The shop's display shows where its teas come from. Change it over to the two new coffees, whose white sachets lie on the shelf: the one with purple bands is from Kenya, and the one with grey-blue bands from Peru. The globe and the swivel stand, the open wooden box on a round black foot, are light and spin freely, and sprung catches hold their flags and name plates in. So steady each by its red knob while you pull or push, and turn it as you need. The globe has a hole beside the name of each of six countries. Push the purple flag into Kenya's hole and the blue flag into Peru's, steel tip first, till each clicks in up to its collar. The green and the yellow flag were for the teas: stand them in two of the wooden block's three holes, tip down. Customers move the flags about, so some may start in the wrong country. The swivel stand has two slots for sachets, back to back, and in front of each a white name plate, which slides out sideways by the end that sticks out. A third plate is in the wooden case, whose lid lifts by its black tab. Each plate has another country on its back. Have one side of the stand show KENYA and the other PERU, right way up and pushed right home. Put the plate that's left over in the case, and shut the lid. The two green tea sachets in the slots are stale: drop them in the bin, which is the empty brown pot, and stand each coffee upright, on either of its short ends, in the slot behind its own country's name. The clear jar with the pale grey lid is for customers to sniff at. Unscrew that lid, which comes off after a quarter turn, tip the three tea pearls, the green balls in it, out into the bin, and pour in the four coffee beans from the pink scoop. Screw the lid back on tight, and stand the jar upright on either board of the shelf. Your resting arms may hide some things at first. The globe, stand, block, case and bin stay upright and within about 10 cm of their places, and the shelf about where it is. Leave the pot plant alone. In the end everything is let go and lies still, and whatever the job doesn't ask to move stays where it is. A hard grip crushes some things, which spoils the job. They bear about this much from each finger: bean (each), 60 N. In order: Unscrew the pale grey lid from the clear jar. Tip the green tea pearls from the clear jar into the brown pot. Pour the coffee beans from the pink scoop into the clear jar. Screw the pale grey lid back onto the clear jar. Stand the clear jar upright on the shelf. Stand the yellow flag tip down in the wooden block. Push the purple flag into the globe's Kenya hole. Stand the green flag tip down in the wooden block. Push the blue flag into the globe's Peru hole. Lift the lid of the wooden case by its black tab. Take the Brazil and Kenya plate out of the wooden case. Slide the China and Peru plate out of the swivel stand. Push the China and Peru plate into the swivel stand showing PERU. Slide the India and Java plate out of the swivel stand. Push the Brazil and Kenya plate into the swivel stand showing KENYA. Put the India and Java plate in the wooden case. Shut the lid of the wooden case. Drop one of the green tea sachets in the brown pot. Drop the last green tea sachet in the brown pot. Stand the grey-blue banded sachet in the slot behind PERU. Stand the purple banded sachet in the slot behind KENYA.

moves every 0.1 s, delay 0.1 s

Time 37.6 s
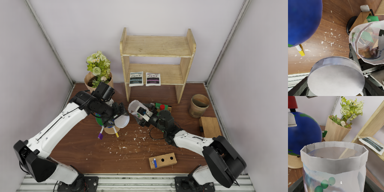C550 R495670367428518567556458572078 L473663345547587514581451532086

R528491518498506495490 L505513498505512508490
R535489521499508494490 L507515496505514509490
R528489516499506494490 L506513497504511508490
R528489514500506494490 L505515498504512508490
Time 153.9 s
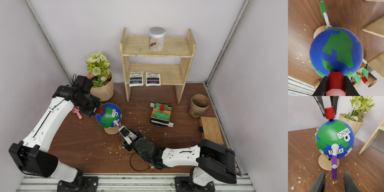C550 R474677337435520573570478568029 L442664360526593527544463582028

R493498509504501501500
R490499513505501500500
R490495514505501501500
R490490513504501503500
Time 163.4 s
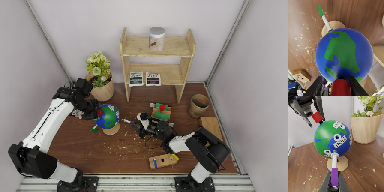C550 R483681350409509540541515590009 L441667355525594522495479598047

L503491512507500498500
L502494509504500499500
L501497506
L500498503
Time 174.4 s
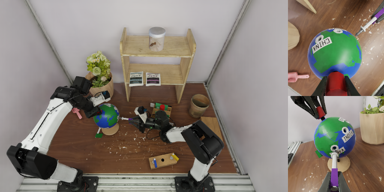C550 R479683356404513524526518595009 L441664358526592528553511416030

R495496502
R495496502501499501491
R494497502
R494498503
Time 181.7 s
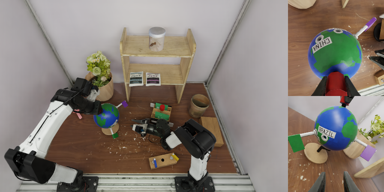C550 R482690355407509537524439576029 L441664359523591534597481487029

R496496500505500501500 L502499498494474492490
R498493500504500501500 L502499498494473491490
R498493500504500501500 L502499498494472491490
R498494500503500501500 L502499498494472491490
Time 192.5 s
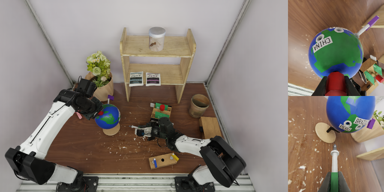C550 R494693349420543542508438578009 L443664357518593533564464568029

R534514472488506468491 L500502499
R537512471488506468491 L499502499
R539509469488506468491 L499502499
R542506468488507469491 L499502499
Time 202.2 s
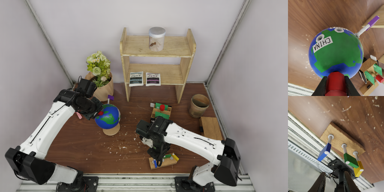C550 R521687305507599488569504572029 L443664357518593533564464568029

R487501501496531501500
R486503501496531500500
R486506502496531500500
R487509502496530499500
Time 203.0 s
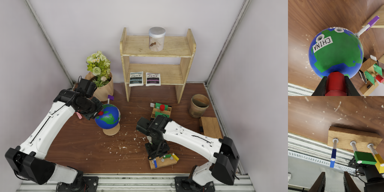C550 R517689305499598480595508531029 L443664357518593533564464568029

R496512501498513496500
R498512501498510496500
R498509501499506497500
R498507501499504498500
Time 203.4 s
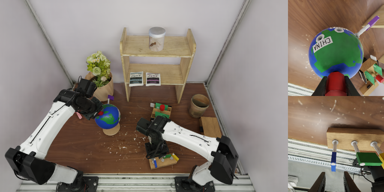C550 R517692305499598478598506521029 L443664357518593533564464568029

R498505501499503498500
R498504501499503498500
R499504501499502498500
R499504501499502498500
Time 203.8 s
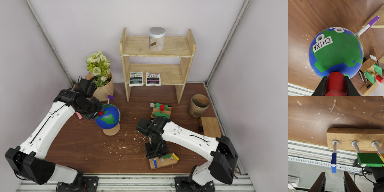C550 R517692305498598478598506519029 L443664357518593533564464568029

R499503501
R499502501
hold
hold
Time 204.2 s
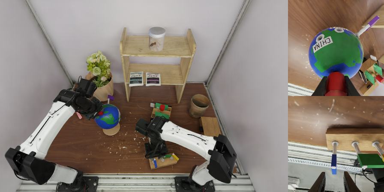C550 R516693305500597477598505518029 L443664357518593533564464568029

hold
R498505499503501500500
R495511497506503501500
R496518495506502501500
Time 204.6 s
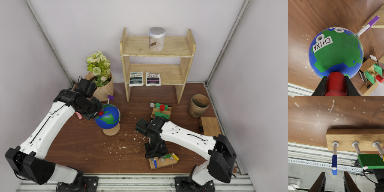C550 R516694305499597477599504516029 L443664357518593533564464568029

R496521494505500502500
R498517496504500502500
R500514498504499501500
R499506499504499501500
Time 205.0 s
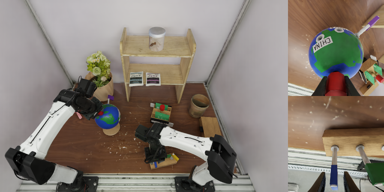C550 R517702302500597477599503514029 L443664357518593533564464568029

R499501500504499502500
R499498502504499502500
R500498502503499501500
R501497501503498501500
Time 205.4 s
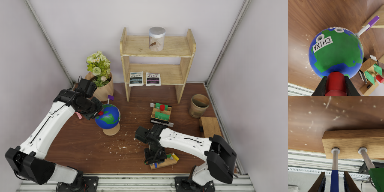C550 R516703301500598478599503514029 L443664357518593533564464568029

R501497501503498501500
R501497501503498501500
hold
R501500500501499500470
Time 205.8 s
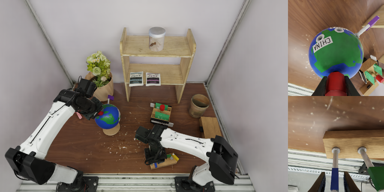C550 R516702302499598480599504515029 L443664357518593533564464568029

R501501500500500499470
R500501500500500499488
R499501500500500500491
R499501500500500500491
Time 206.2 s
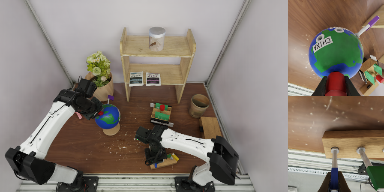C550 R516702302499598481599504515009 L443664357518593533564464568029

R499501500500500500491
R502495499499500499491
R505489497498500498491
R504478497
R504468498
R501468499499500499491
R500474500500500500491
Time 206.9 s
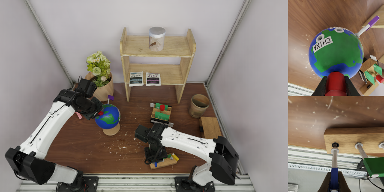C550 R516697302500598481599503515009 L443664357518593533564464568029

R502484499
R504490498
R504493498
R502493498
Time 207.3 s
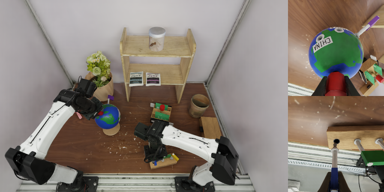C550 R516694302500598481599503515009 L443664357518593533564464568029

R501493499
R501493499
R501494500
R501496500
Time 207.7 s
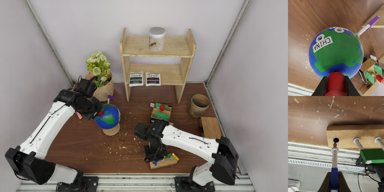C550 R516693302500598481599503516009 L443664357518593533564464568029

R501498500
hold
hold
hold
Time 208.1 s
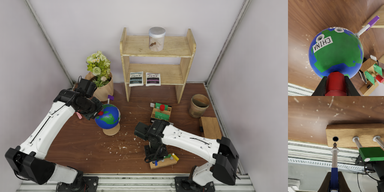C550 R516692302500598481599503516009 L443664357518593533564464568029

hold
R495498505502499505491
R491497509503498508491
R487496513505497512491
R485496515506497514491
R483497517506497515491
R483498516506496515491
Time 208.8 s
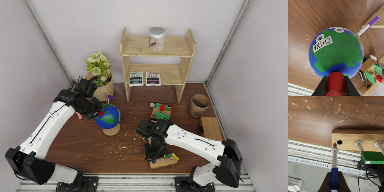C550 R514690305491599486598511518009 L443664357518593533564464568029

R483501515506495514491
R483502514506495514491
R482502515506495515491
R482501516506495516491
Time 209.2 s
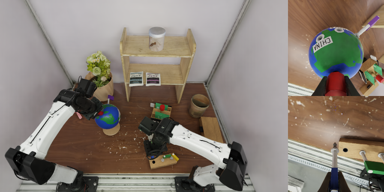C550 R511688309480598492595521522009 L443664357518593533564464568029

R481501516506495516491
R480501517506494516491
R480501517506493516491
R480501517507493516491
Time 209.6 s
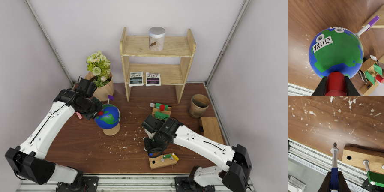C550 R508688314469595497591531526009 L443664357518593533564464568029

R480501516508493516491
R479500516508493517491
R479500517508493517491
R479499518509493517491
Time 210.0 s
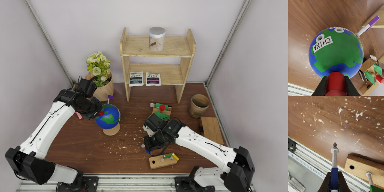C550 R505689318458591501586539532009 L443664357518593533564464568029

R476499522512491520491
R473498526515489523491
R471497530517488526491
R469494531520487527491
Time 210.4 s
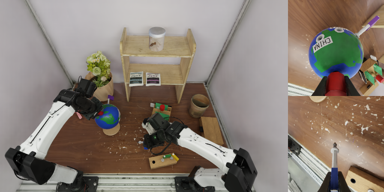C550 R502691323446584506578547540009 L443664357518593533564464568029

R469490531522486528491
R469487531524486528491
R470486531525486527491
R471486530526486526491
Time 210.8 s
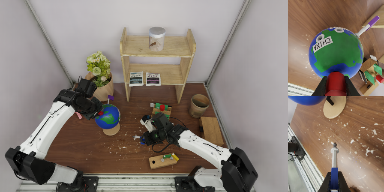C550 R497692331430570513564554554009 L443664357518593533564464568029

R473487529527486524491
R475486528529486523491
R477484527530487523491
R479483525531488522491
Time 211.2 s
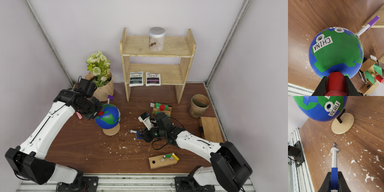C550 R492693339418554518549552570009 L443664357518593533564464568029

R481481523532489522491
R483479522533489521491
R485479521534491520491
R487479519534492518491
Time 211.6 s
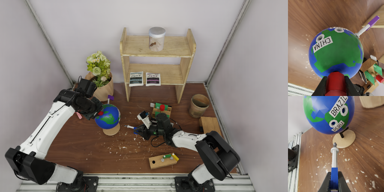C550 R487693346409537522537541583009 L443664357518593533564464568029

R491480511527493515491
R493482508524494513491
R494484506521495511491
R495491505518496509491
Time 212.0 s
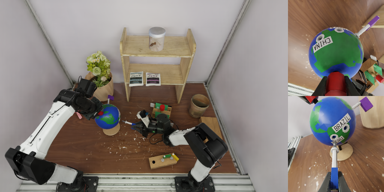C550 R484690351405522524529527592009 L443664357518593533564464568029

R497493503514497507491
R498494502511497506491
R499496501509497505491
R499501501507498504491
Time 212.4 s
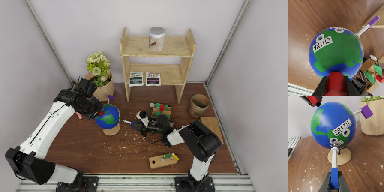C550 R483691353404516524527520594009 L443664357518593533564464568029

R499500501506498503491
R500497500506498503491
R500495500506498503491
R500495500505498503491
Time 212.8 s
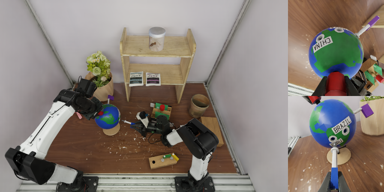C550 R482692353404516524527519594009 L443664357518593533564464568029

R500495500505498503491
R500495500505498503491
R500495500505498503491
R500495499504499503491
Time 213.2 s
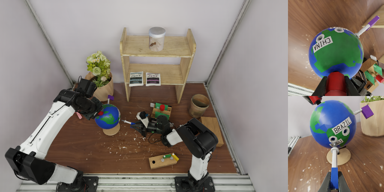C550 R483692353404515524526518595009 L443664357518593533564464568029

R500495499503499502491
R500497499
hold
hold
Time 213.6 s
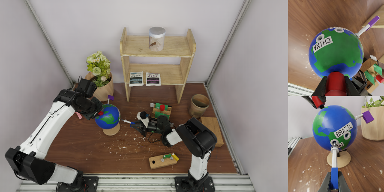C550 R482690353403512523525515596009 L443664357518593533564464568029

R501503499
R501503500
R501503500
R501503500
R500503499
R500503499
R500503499
R499504498
R497505496498499499491
R496505497
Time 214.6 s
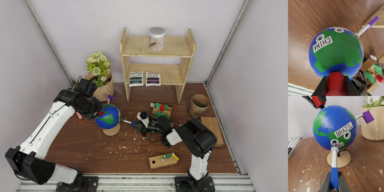C550 R482691353403512523525515596009 L443664357518593533564464568029

R495503499
R496503500
R497501500
R497499500
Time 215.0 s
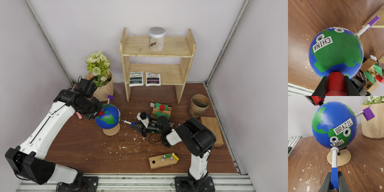C550 R482692353404513523525516596009 L443664357518593533564464568029

R497498500
R497498500
R497498500
R497498500
R497498501
R498498501
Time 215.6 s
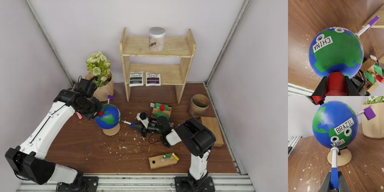C550 R482692353403513522524516596009 L443664357518593533564464568029

R499498501
hold
hold
hold
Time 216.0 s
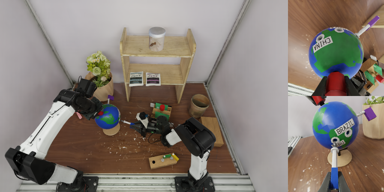C550 R482692353403513522524516596009 L443664357518593533564464568029

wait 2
R499497501
R498496502501500501491
R497496502
R497498502
R496500502501499500491
